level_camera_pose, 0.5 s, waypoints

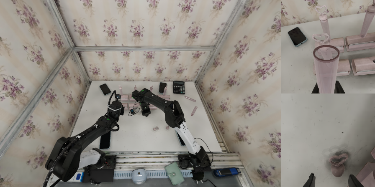R 53 835 478, 15 99 0, -23 4 97, 47. L -157 710 480, -4 48 88, 98 17 -5, 19. Camera 875, 1 77 63, 100 -1 0
R513709369515599500477504597047 L461677370496548588598517495019

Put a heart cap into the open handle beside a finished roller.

R513714372512599503477500597041 L461677370496548588598517495014
